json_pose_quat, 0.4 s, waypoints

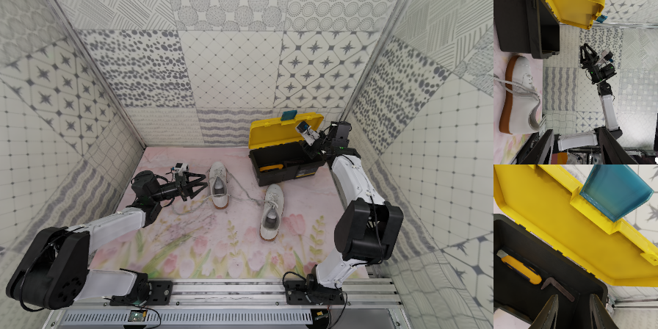R 518 -314 275, 82 32 -48, 55 -70 46, 34. L 328 101 241, 35 -94 -2, 4 -1 100, 47. Camera -43 -61 800, 63 -1 -78, 0 -100 1
{"right": {"position": [0.518, -0.314, 0.275], "rotation": [0.046, 0.769, 0.386, 0.507], "gripper": 0.034}, "left": {"position": [0.328, 0.101, 0.241], "rotation": [0.690, 0.702, 0.140, 0.112], "gripper": 0.047}}

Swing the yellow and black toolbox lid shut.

{"right": {"position": [0.526, -0.313, 0.320], "rotation": [-0.026, 0.770, 0.216, 0.600], "gripper": 0.039}, "left": {"rotation": [0.687, 0.703, 0.145, 0.112], "gripper": 0.048}}
